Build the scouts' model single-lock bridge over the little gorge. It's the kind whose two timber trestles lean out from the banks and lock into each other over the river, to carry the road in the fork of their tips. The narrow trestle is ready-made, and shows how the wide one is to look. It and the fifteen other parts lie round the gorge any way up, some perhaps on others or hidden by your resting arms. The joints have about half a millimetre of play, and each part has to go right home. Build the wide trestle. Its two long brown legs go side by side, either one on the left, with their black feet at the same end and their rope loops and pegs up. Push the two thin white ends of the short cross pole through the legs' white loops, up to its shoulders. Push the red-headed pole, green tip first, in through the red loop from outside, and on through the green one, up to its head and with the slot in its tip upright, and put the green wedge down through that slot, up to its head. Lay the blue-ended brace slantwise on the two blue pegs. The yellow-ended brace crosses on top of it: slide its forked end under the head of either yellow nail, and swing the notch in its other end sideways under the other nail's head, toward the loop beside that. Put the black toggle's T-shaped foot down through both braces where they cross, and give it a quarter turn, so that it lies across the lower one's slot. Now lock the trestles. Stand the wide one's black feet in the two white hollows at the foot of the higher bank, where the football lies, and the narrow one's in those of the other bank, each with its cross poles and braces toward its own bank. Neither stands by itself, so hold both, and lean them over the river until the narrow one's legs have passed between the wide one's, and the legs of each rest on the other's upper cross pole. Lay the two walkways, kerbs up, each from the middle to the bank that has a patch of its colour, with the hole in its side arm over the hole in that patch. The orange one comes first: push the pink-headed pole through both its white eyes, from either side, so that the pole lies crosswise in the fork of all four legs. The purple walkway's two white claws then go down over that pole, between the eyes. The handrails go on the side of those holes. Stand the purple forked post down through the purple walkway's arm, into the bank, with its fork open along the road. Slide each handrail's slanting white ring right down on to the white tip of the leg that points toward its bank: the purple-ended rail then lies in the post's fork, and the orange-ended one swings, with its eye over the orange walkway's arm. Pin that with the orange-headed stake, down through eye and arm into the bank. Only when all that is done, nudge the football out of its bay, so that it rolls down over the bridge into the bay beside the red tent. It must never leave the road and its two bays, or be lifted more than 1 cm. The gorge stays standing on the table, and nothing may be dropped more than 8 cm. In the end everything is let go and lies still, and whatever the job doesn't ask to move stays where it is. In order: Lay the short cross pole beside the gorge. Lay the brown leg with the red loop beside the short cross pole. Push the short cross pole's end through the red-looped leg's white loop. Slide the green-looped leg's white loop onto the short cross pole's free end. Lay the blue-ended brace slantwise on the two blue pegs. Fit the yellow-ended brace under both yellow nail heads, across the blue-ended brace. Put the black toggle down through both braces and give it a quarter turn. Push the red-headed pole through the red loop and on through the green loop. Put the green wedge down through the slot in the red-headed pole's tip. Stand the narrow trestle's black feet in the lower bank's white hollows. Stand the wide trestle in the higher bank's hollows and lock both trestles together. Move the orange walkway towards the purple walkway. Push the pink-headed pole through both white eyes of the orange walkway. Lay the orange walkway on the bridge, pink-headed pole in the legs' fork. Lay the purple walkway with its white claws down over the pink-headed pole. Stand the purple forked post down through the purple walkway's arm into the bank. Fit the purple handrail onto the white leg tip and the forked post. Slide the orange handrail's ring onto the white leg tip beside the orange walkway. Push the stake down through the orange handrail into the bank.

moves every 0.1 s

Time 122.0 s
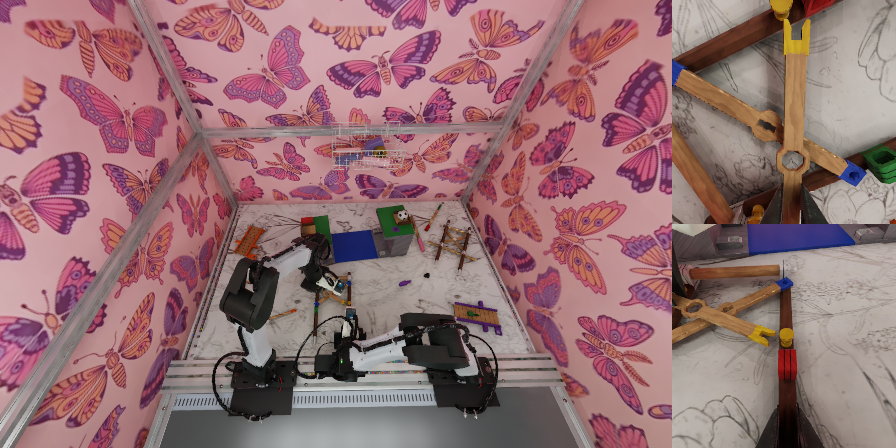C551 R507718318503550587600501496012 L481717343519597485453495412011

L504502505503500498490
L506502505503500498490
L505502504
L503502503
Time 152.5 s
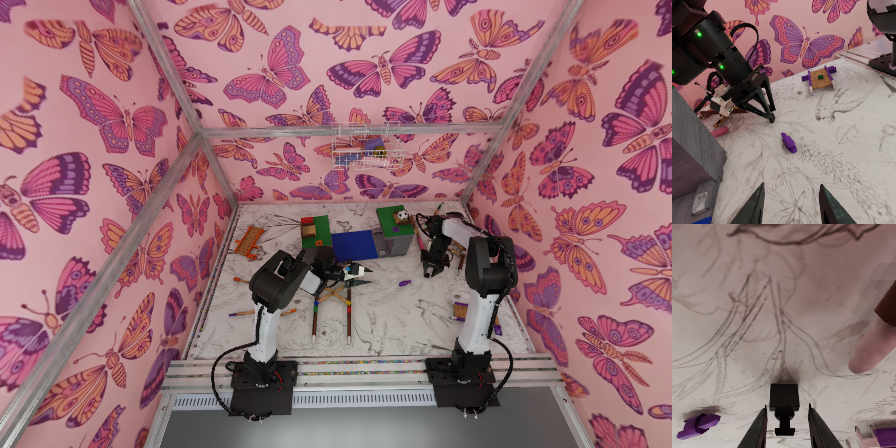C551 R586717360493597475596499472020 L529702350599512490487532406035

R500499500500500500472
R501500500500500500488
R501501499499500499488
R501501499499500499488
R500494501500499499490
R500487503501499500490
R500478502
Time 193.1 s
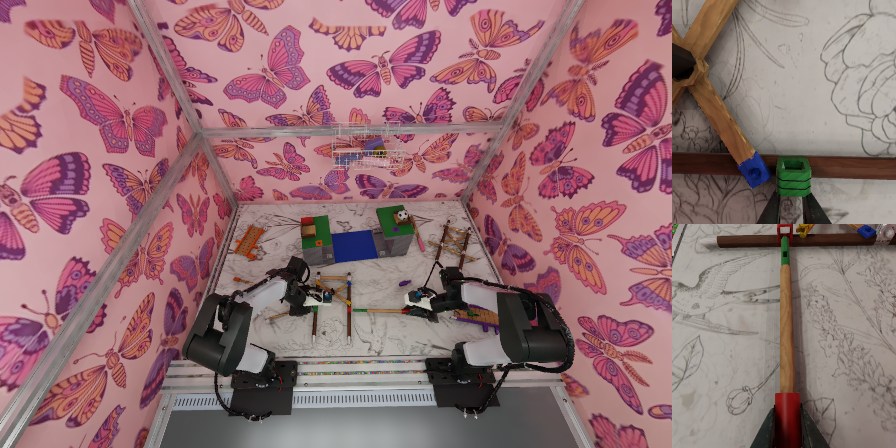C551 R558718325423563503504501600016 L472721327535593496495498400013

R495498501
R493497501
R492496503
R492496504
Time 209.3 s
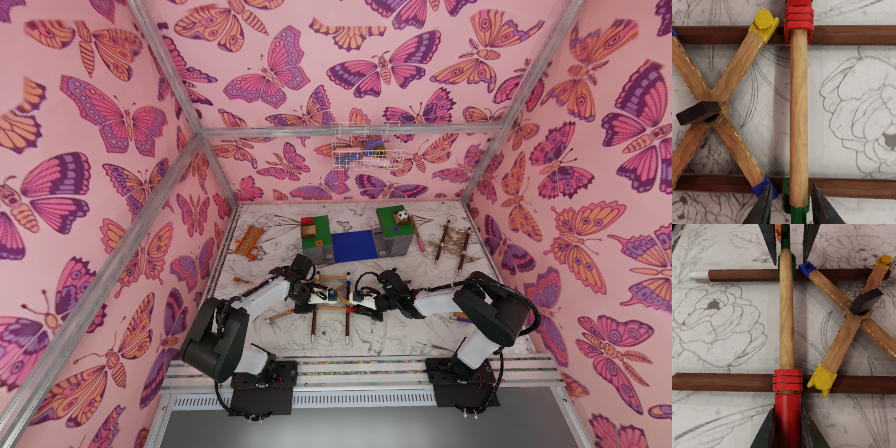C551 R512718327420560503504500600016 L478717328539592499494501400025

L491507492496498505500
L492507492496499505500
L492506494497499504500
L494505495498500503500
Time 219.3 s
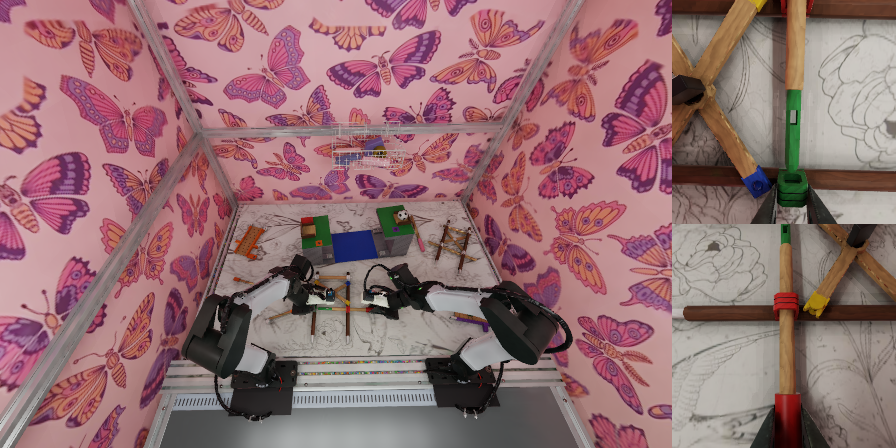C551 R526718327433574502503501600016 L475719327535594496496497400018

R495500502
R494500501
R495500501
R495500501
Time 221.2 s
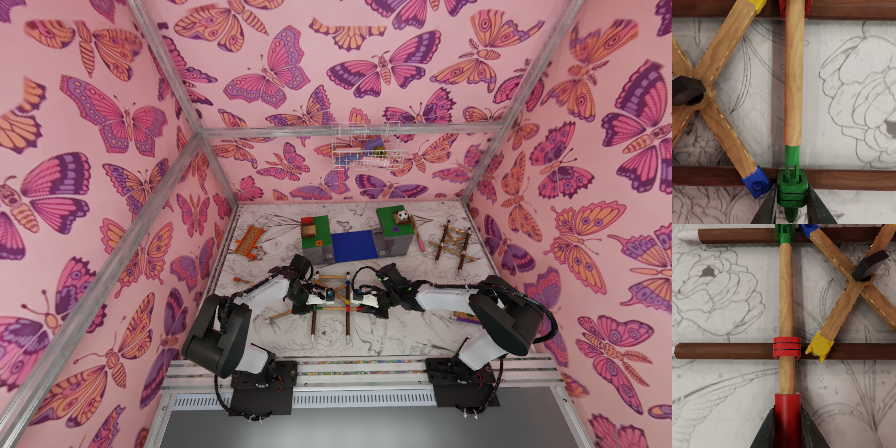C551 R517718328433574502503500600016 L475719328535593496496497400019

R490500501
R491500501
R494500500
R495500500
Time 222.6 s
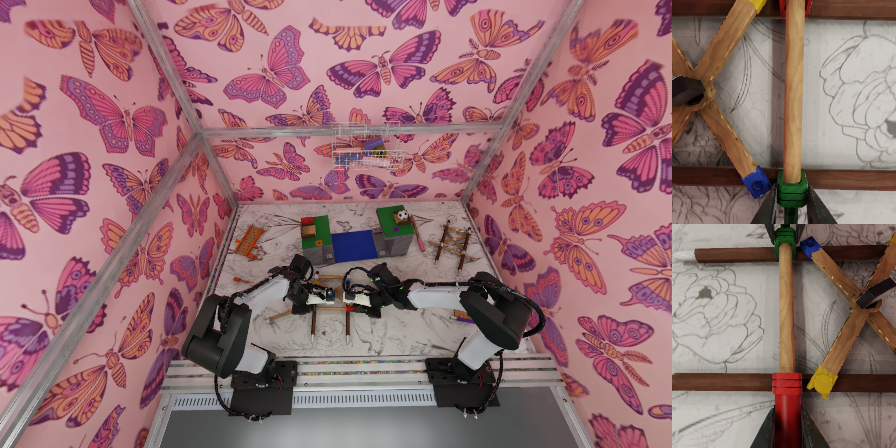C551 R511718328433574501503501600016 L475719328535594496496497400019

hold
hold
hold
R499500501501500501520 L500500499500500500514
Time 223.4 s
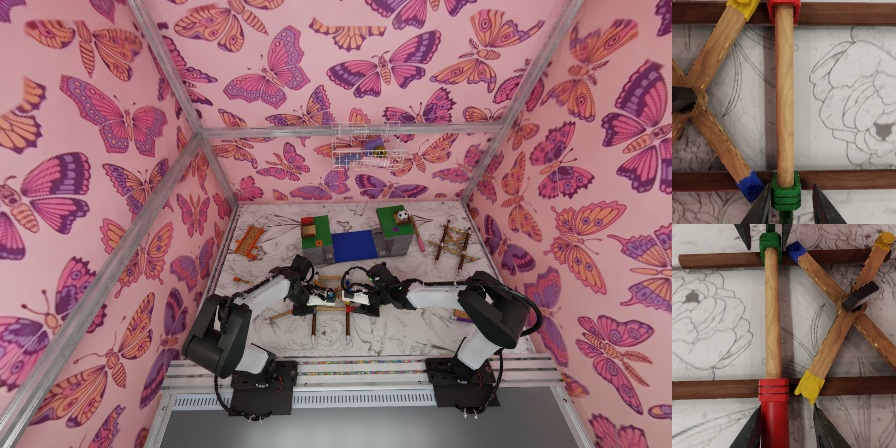C551 R511718330433574504505499600034 L476718326536593494495495400027

R502500493498497500500 L497501505
R502500493498497500500 L497501505
R502500494498497500500 L498501504
R501500495 L498501504
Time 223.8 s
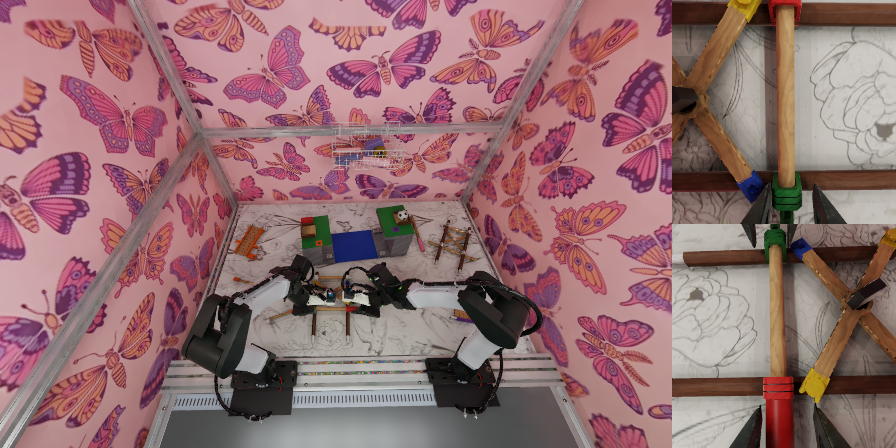C551 R511718329433574502504500600034 L476718326536593494495496400027

R501499496 L498501503
R500498498 L498501502
L498501501
L498501500
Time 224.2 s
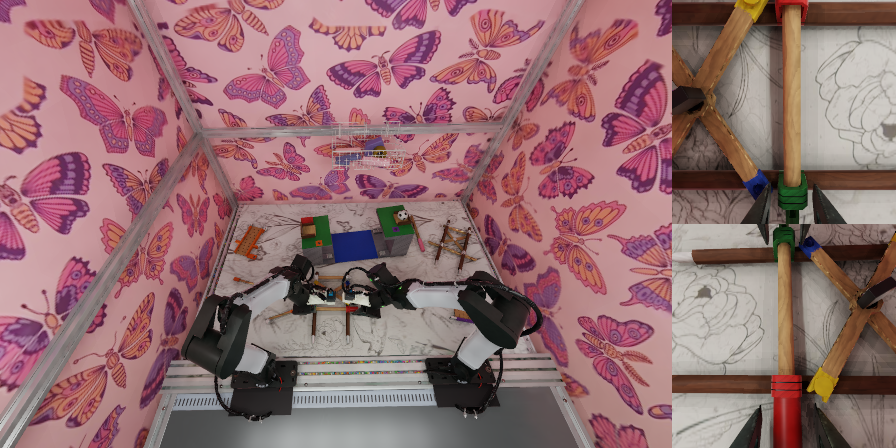C551 R511718328433574500502501600034 L476718327536593496495498400027

L498501500
R500498501
hold
hold
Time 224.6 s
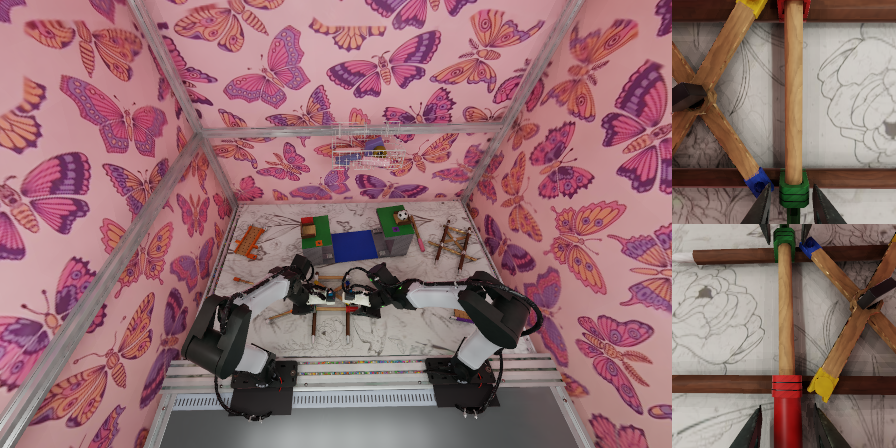C551 R511718328433574500502501600034 L475718327535594496495498400027

hold
hold
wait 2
R508495500500501500500 L498491501
R516488501500502500500 L495482502501500499500
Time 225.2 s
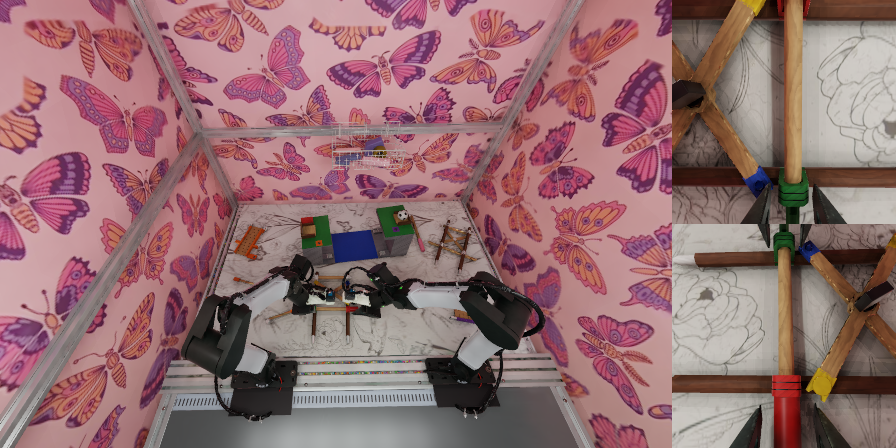C551 R511716328432574501502500600034 L475718327535594496496497400027

R525477503500503500500 L490469502
R531473504499504500500 L488458504502500499500
R545482509491514496500 L480454518501491495500
R555492515484524493500 L472456528498482491500
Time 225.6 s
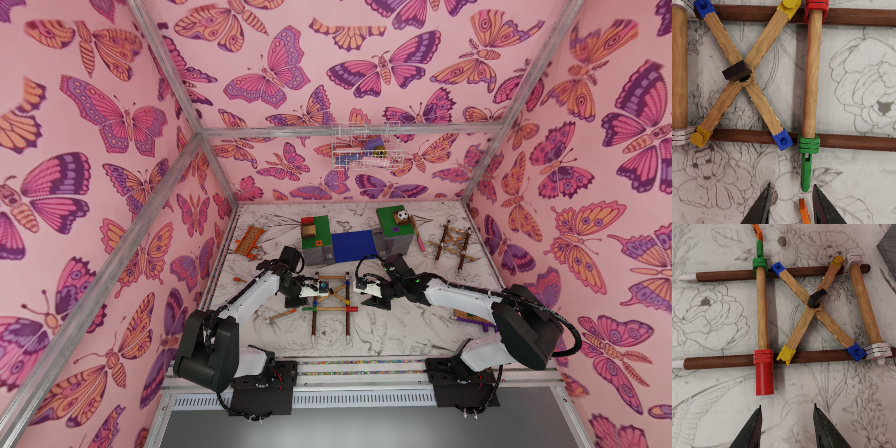C551 R521705334431572509512499599034 L468707332537593503504502400027

R561500519477533491500 L466468539498474486500
R561502518474539492500 L467477544499472483500
R559501517474541493500 L472486540500475482500
R558501516475543493500 L475487539502477483500
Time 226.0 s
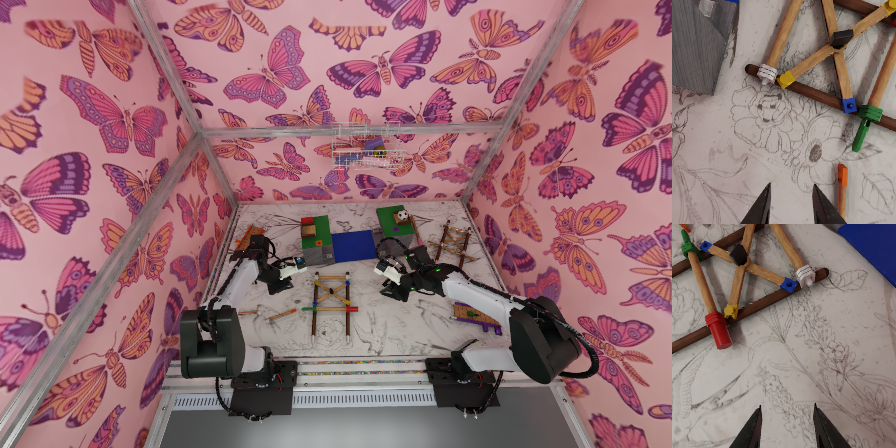C551 R539703341440578518548517586034 L454701344544589516536499407027

R558502513475545494496 L482484534505483485500
R558503510475545494500 L486482530506487487500
R559503506476546495495 L496485522505493490500
R558503504476546496500 L503489515504497493500
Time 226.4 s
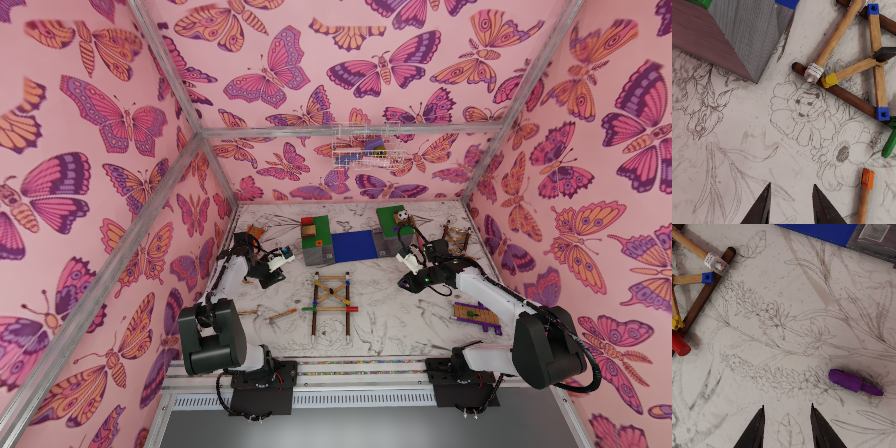C551 R556702345452584525580531552030 L448699351548584525549498413027

R558503500477547497500 L507492511503500494500
R557503497477547497500 L506492510503500495500
R555503492478547498500 L506493509502501495500
R554502490478547498500 L506493508502501496500
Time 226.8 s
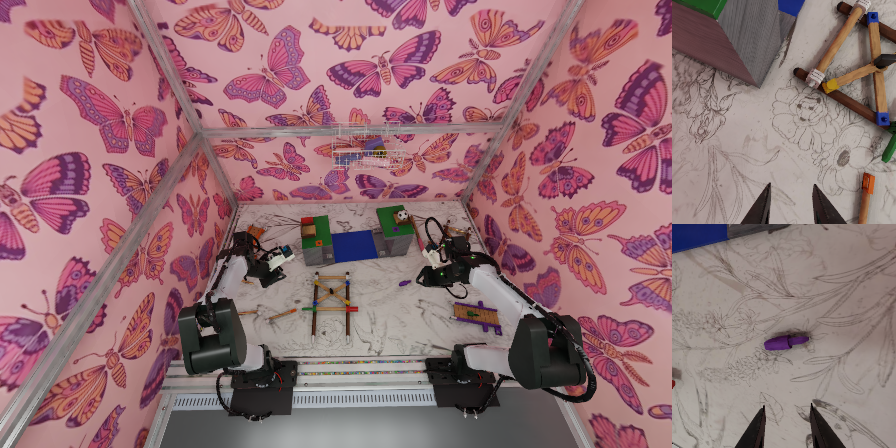C551 R573702346464589527593536504030 L449698352549583526550498413027

R553502486479547498500 L505494508502501497500
R552502484479548498500 L503496505
R550503480480548499500 L502498503
R548504477480548499500
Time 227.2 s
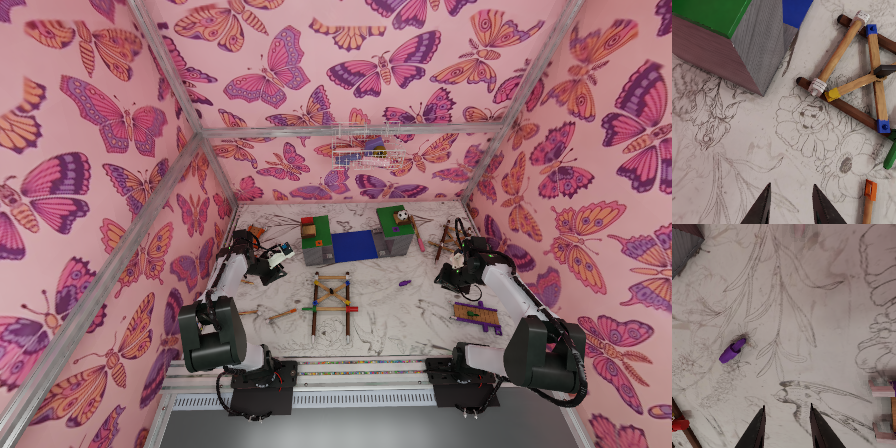C551 R588701342476594525583534456030 L449697353551581527550498413027

R546504474480548499500
R545504473480548499500
R542506470480548499500
R541508467479548500500
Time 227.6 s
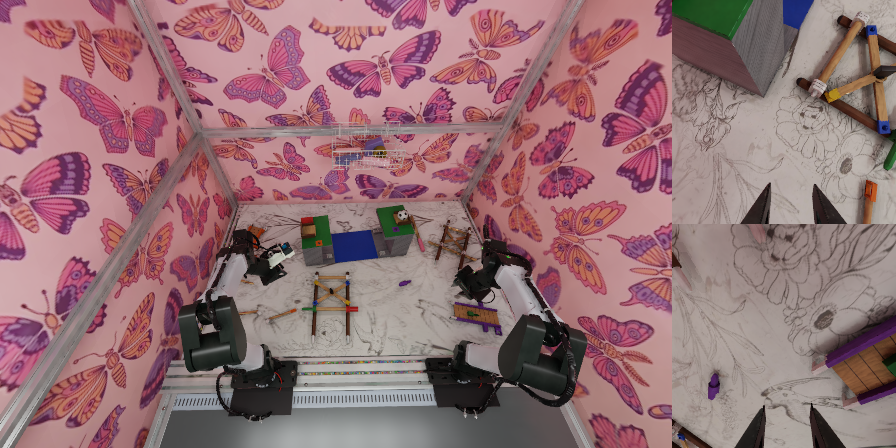C551 R601701337485597520552525418030 L449697353551581527550498413027

R535512462478547500500
R531515459478547501500
R525516462480542501500
R521517463481538501500
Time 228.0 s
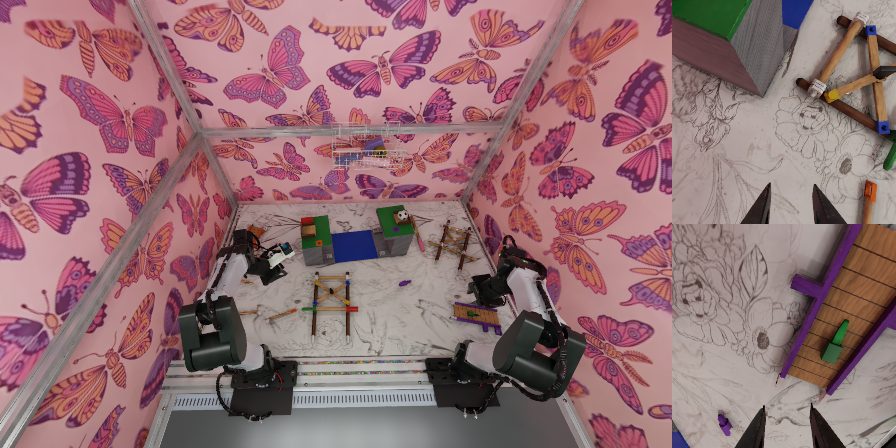C551 R611703330491599514511515402030 L450697353551581527549498413027

R515517468484530500500
R512517472486525500500
R506514477488516500500
R503512482490510500500
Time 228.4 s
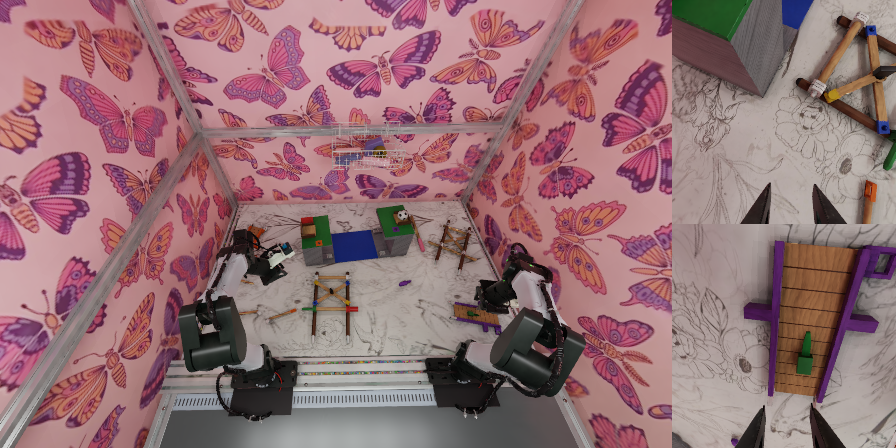C551 R615704326493599510489509401030 L450697353551581527549498413027

R501511485491506500500
R500510485491504501500
R500510486491503501500
R500510486491503501500
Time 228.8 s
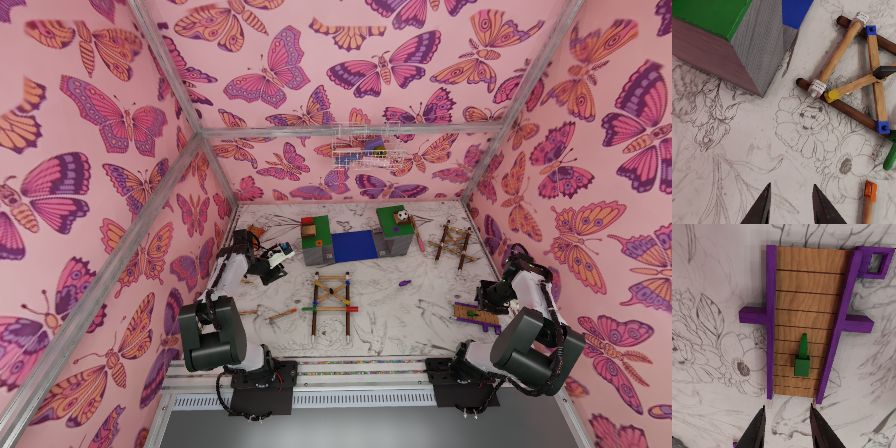C551 R615705325493599508487507401030 L450697353551581527549498413027

R499509487492502501500
R499505490494502500500
R499502494497501500500
R500501497
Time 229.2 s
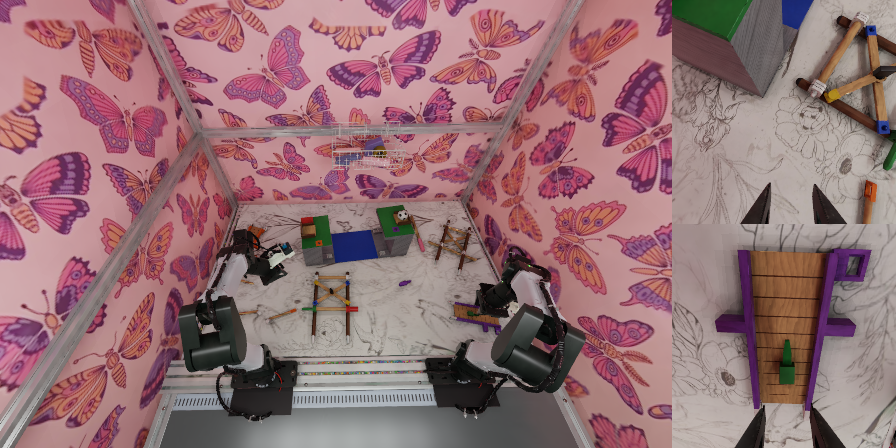C551 R615707322493600503485502401030 L450697353551581527549498413027

hold
hold
hold
R496508500499499501500
R494515500498499502500
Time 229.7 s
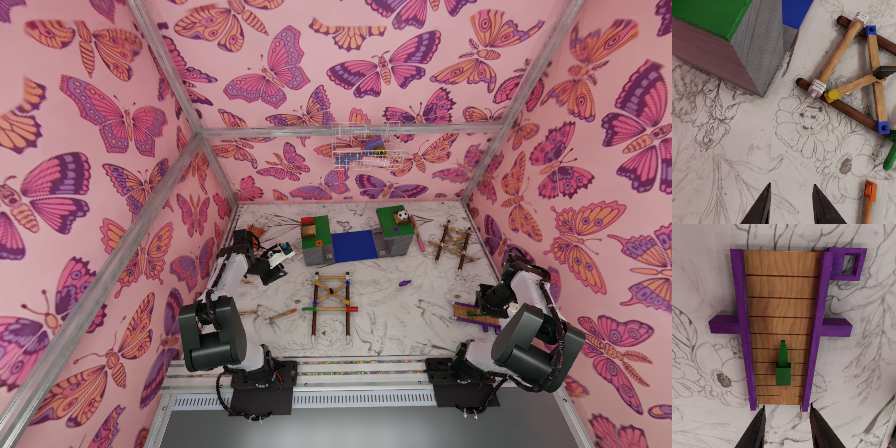C551 R615708321492600501484500401030 L450697353551581527549498413027

R494515501
R498514505
R500512508503500498500
R501512508503500498500
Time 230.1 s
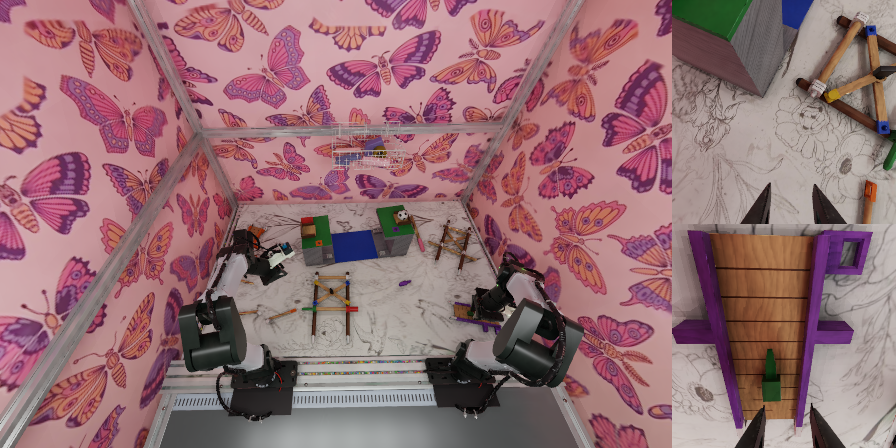C551 R613713320490600498484497401030 L450697353551581527549498413027

R501511508503500499500
R502508509503500499500
R503507509503500498500
R503508508504500498500
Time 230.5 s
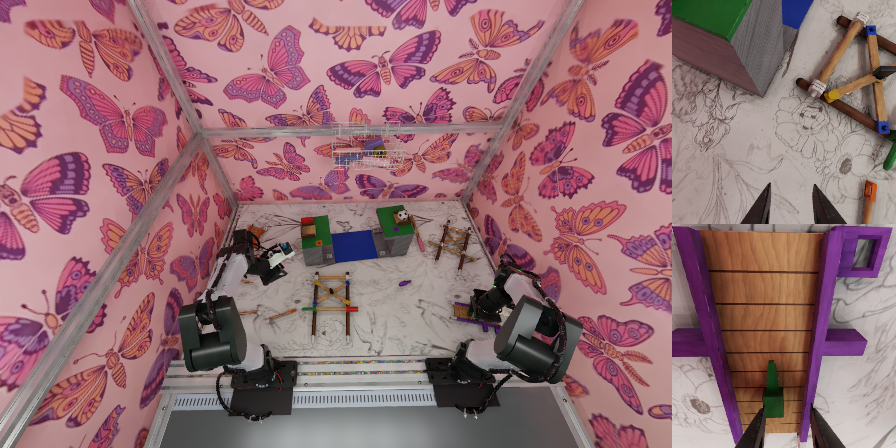C551 R613716321491600499484497401030 L450697353551581527549498413027

R502509508504500498500
R502507507503500498500
R502505506
R502504506
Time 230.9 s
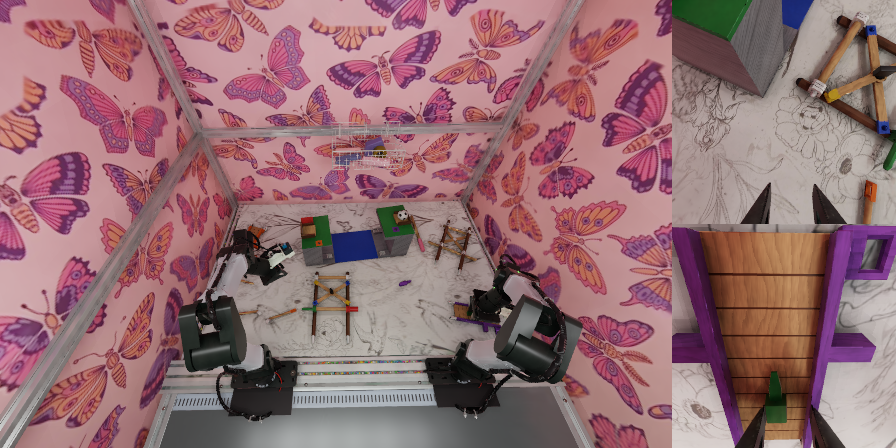C551 R613717321491600500483498401030 L450697353551581527549498413027

R502504506
R502504506
R501504506
R501504505
R501504505
R501504505
R501504505
R501504505
R501504505
R501504505
R501504505
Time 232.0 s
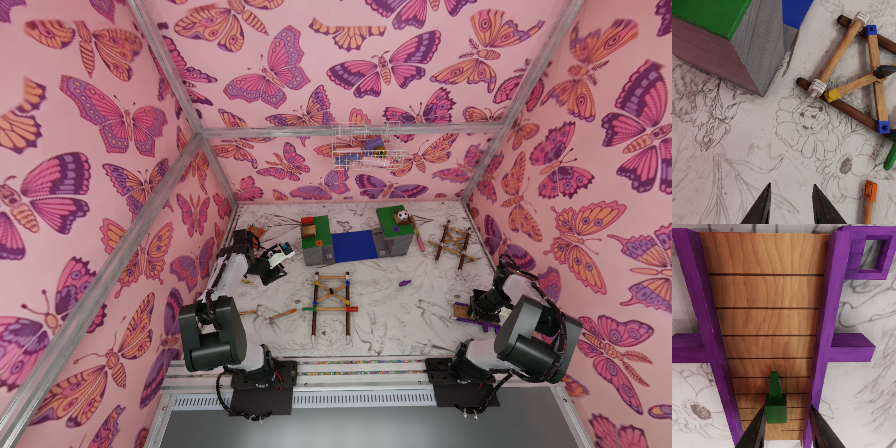C551 R613717321492600499483498402030 L450697353551581527549498413027

R501504505502499500470
R501504505502499500470
R502504511505499499487
R502504511505499499487
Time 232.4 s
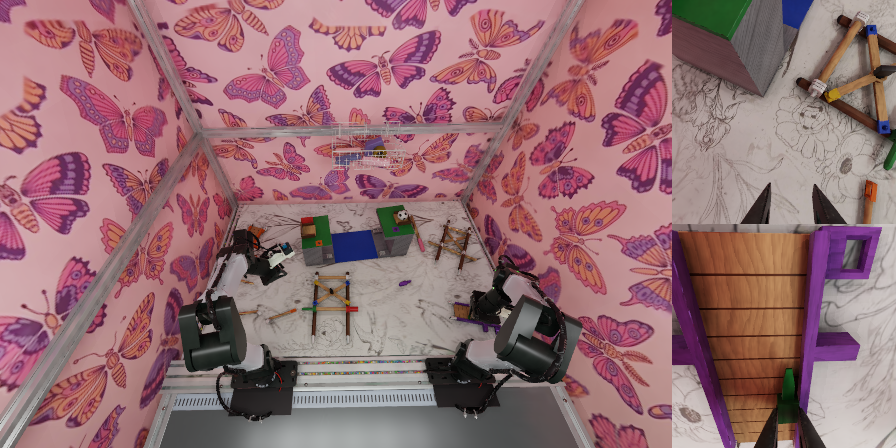C551 R613717319491600496483495402013 L450697353551581527549498413027

R503504511505499499487
R503496514506499499490
R504489516507499498490
R504480515507499498490
R505472516508499498490
R503467512506499499490
R499468505503499501490
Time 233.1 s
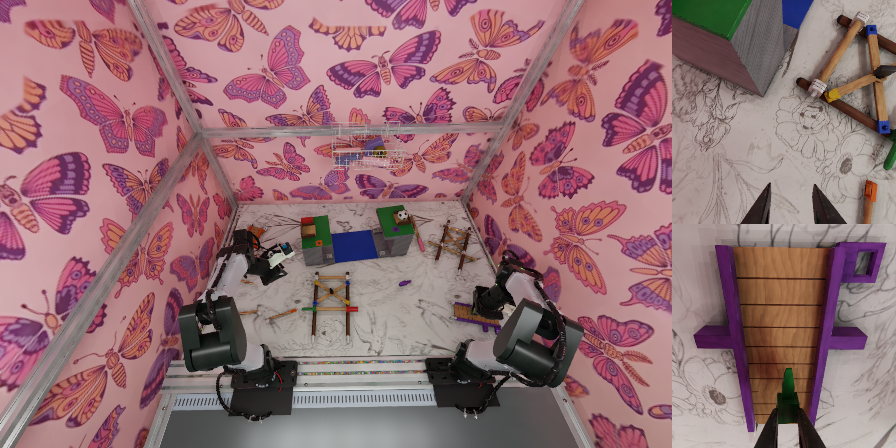C551 R615712322494600501483500401013 L450697353551581527549498413027

R497477501
R496484500
R497488502
R498489504
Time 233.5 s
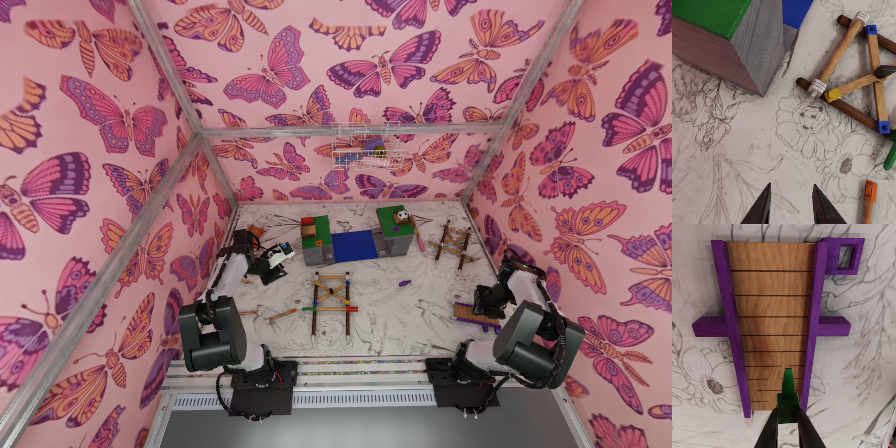C551 R614709321492600498483497402013 L450697353551581527549498413027

R499489506503499500490
R500489506504499500490
R500491506504499500490
R500494503
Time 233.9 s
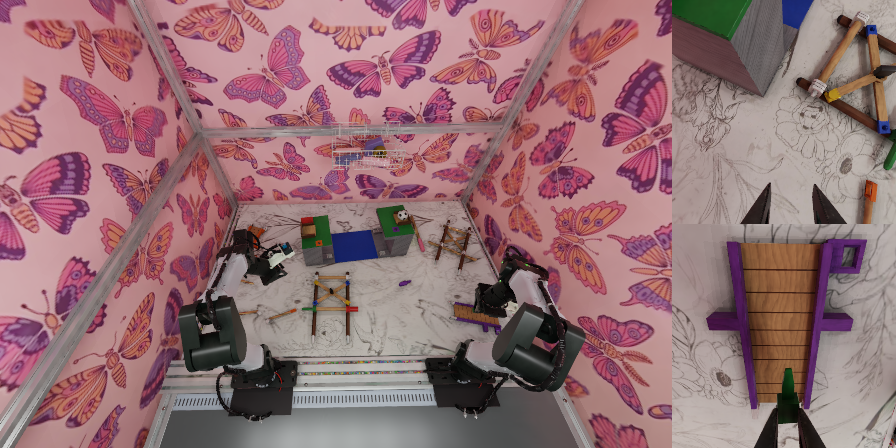C551 R614707322492600501483500401013 L450697353551581527549498413027

R499498501
hold
hold
hold
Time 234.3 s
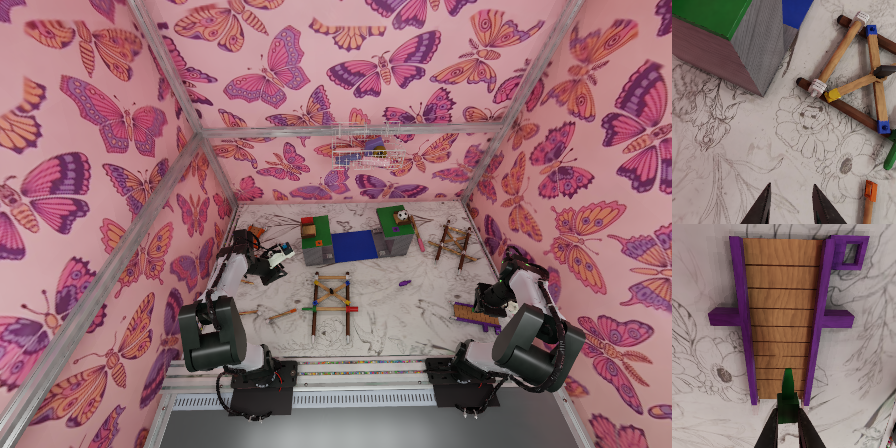C551 R614707322492600501484500401013 L450697353551581527549498413027

hold
R488500500499492500490
R476500499498485500490
R463496502497473500490
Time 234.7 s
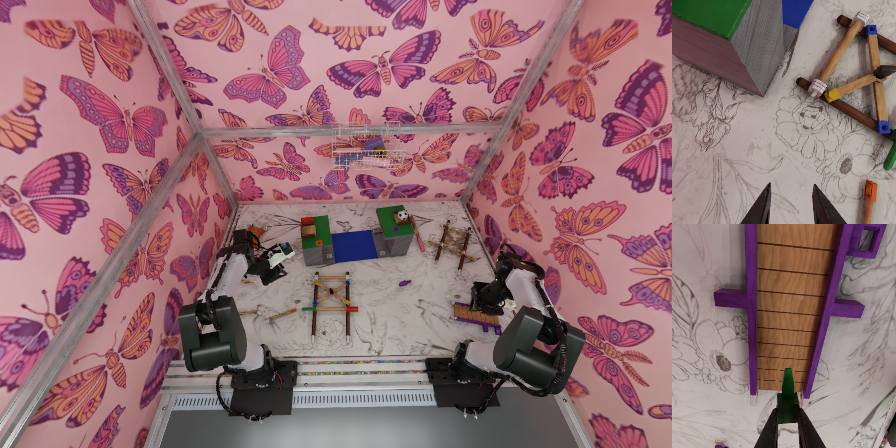C551 R609706324492600501495501400013 L450697353551581527549498413027

R457495503497467501490
R453497503494463501490
R453498505493461501490
R451498509493460500490
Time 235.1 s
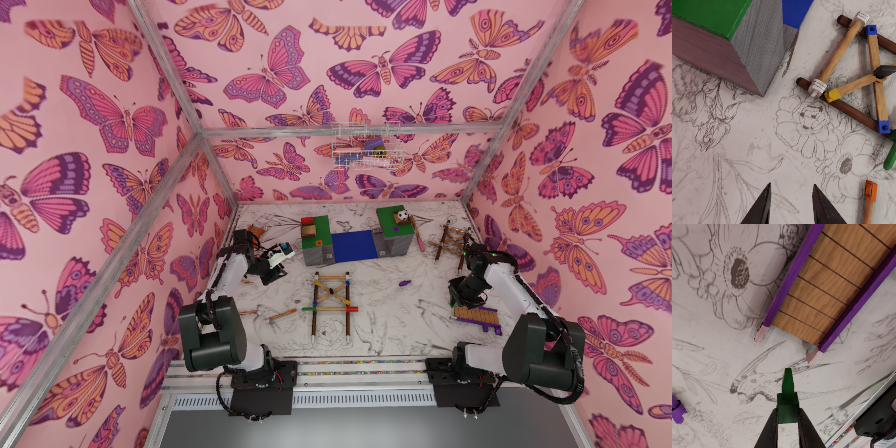C551 R593704326491599495537498407013 L450697353551581527549498413027

R450500510493460499490
R446501511495460499490
R443502512496460498490
R439505512496461498490
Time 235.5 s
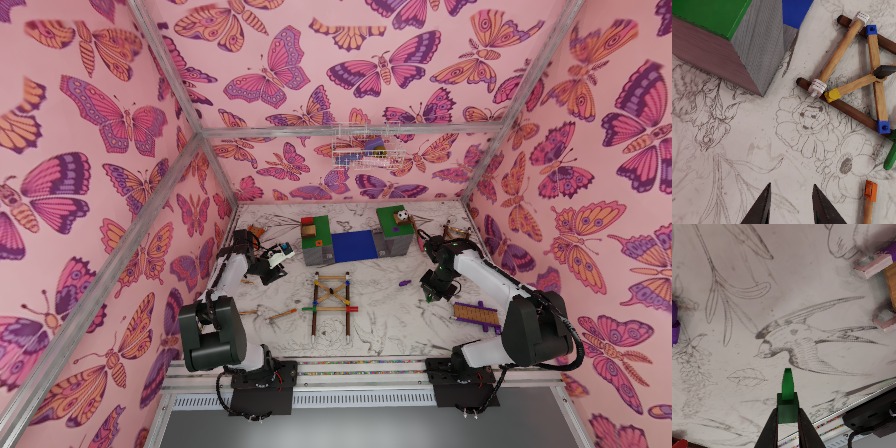C551 R572703331495599488575496434013 L450697353551581527549498413027

R436508513496463497490
R435514511497466497490
R435518511498469497490
R441522510499475497490
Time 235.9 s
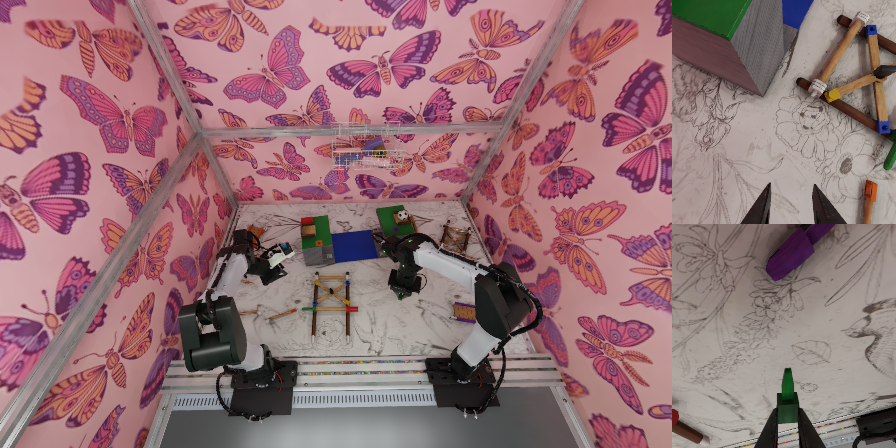C551 R549706334501599483594493468013 L450697353551581527549498413027

R446524511501480498490
R457524511501486499490
R465523510501489499490
R480516508501494499490
